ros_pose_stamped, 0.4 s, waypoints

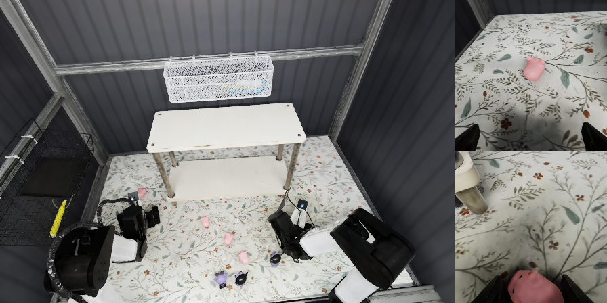R 297 -263 17, 69 -41 -60, -50 -86 1, 57. L 397 330 48, 86 22 -45, 20 -98 -10, 94. Camera -120 10 874, 69 -4 -72, -10 -99 -4
right_pose: {position: {x: 0.2969, y: -0.2627, z: 0.0173}, orientation: {x: 0.863, y: -0.230, z: 0.433, w: 0.123}}
right_gripper: {position: 0.0572}
left_pose: {position: {x: 0.3975, y: 0.3303, z: 0.0476}, orientation: {x: -0.850, y: -0.060, z: -0.515, w: 0.093}}
left_gripper: {position: 0.0938}

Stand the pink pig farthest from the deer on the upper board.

right_pose: {position: {x: 0.2980, y: -0.2626, z: 0.0184}, orientation: {x: 0.862, y: -0.230, z: 0.434, w: 0.122}}
right_gripper: {position: 0.0427}
